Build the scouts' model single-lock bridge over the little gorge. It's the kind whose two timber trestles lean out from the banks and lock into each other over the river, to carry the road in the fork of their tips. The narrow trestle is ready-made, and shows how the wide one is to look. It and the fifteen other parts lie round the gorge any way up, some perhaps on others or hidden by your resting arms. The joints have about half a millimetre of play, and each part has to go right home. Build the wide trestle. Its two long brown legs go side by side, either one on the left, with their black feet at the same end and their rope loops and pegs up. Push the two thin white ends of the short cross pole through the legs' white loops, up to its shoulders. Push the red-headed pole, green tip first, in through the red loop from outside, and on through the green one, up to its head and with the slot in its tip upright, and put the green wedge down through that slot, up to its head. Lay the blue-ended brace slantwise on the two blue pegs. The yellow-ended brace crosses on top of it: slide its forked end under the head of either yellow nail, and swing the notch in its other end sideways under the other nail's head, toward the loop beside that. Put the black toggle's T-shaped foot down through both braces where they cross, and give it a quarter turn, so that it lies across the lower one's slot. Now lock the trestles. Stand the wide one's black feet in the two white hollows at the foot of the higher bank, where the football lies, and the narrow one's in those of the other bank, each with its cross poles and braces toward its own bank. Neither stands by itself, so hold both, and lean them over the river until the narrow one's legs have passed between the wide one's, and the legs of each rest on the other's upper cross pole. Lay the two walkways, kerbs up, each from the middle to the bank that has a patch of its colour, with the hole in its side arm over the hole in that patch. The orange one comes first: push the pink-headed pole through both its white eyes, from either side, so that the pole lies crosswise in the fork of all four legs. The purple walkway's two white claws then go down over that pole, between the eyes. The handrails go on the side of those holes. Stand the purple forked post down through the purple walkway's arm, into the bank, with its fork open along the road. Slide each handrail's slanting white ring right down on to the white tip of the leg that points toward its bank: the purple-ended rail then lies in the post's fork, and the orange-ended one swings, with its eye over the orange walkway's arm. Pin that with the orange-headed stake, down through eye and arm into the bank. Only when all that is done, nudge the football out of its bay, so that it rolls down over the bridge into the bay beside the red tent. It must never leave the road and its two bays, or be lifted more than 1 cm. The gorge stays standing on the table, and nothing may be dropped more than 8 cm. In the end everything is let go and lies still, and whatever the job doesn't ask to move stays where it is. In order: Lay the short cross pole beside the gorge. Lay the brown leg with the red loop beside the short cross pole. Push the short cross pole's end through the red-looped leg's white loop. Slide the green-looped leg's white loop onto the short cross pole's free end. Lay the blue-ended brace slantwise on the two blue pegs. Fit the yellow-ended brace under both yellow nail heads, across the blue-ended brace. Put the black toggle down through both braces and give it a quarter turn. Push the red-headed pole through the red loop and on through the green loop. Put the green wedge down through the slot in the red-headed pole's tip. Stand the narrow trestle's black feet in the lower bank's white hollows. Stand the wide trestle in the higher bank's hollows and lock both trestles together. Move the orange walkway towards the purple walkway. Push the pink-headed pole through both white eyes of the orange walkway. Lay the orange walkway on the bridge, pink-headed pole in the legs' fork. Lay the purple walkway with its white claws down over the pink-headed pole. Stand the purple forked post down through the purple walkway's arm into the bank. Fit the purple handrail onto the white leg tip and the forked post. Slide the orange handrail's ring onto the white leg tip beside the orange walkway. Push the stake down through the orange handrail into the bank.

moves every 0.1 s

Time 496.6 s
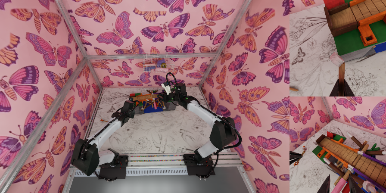C551 R523660383423541549563534570029 L466686364502570571595520478007

R488504489478500508500 L526465540530533528493
R492504489485499505500 L526464539532531529493
R494503489490498503500 L527463536533529530493
R494502490494497502500 L526462534534527531493
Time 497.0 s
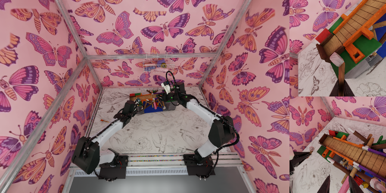C551 R522661382422544545562545564029 L471681372508556582573553457007

R494500491495497502500 L526461531535524531493
R495501492496497501500 L526460528536522531493
R495500493497498501500 L525462524535518529493
R497500496 L523463521534515526493
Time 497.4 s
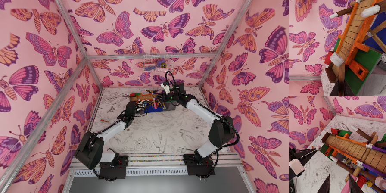C551 R521661380421544542561548564029 L477678378513540591540582458007

R498500498 L520465517531512521493
R500500499 L517467513528509517493
L514469510525507513493
L513471507523506510493
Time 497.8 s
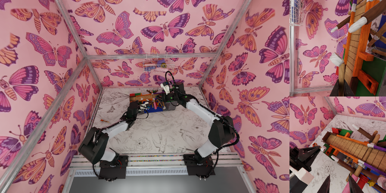C551 R520661380421545541560548564029 L481676382515528595517594470007

L512475506521505508493
L512478505519504507493
L512481504518504506493
L512482503518504505493
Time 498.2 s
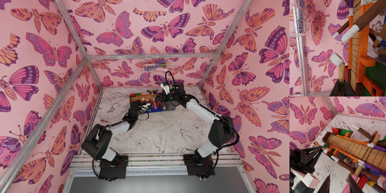C551 R520661380421545541560548564029 L484676383516521596503597478007

L511483502517503503493
L510483501516503502493
L508481501515502500493
L507480501514502499493
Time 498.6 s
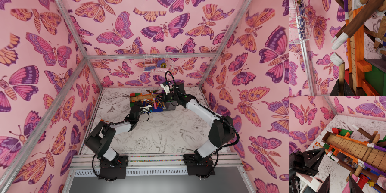C551 R520661380421545541560548564029 L486677383517517597494598483007

L505480500513502497493
L504481500511502495493
L503482499510501494493
L503482500509501494493
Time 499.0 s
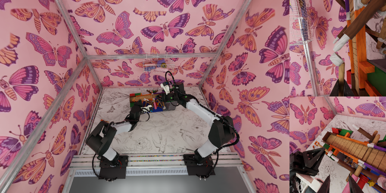C551 R520661380421545541560548564029 L486676383517515597492599486007

L503483500509501494493
L503484500509502494493
L503484500508502494493
L502484500508501495493
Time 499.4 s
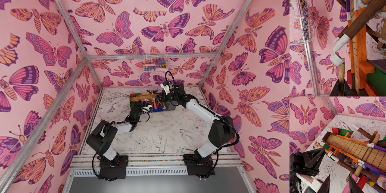C551 R520661380421545541560548564029 L486676383517513598494599488007

L502483500507501495493
L502485500506501496493
L502490500504501497493
L502494500502501498493
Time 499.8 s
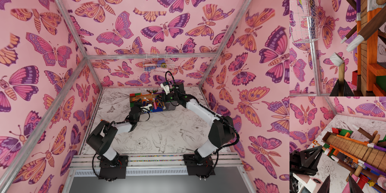C551 R520661380421545541560548564029 L486672384517507598497600493007

L501498500
L501500500
hold
hold
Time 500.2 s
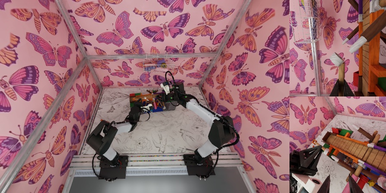C551 R520661380421545541560548564029 L487672384518506598498600494007

hold
L501504499
L502507499
L501507499
L501508499
L501506499
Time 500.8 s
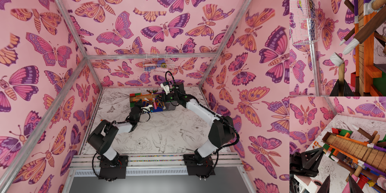C551 R520661380421545541560548564029 L488674383519507598497600493007

L501503499
L499502500
L497500500
L497500501
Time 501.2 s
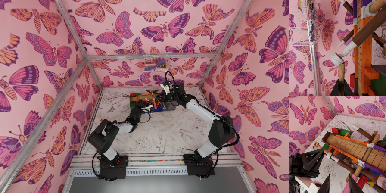C551 R520661380421545541560548564029 L488674383520507598497600493007

L497501501
L497501501
L497501500
L497501500
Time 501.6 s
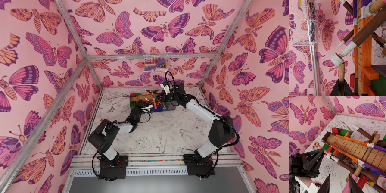C551 R520661380421545541560548564029 L488675383519507598497600494007

hold
hold
hold
hold
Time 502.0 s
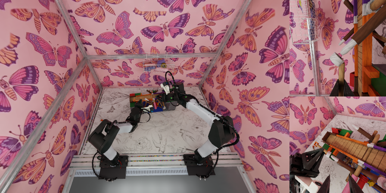C551 R520661380421545541560548564029 L488675383518507598497600494007

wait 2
L502498502501500500493
L504495503502500499493
L505497503
L506497502
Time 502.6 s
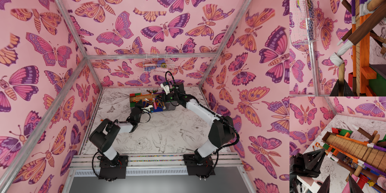C551 R520661380421545541560548564029 L488676383518507598498600494007

L507498501501500499493
L506500500
L506502500500501501493
L504501501
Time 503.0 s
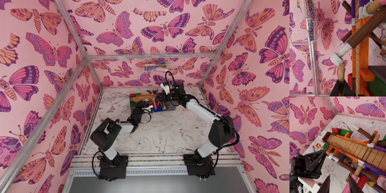C551 R520661380421545541560548564029 L489676383518506598498600494007

L503500501
L503500501
L503500501
L503500501
L503500501
L503500501
L503500501
L502500501
hold
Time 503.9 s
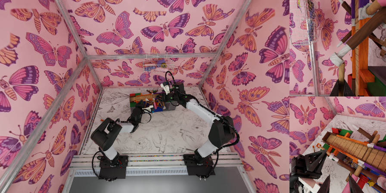C551 R520661380421545541560548564029 L489676383518506598498600494007

hold
hold
L503500501
L505501501
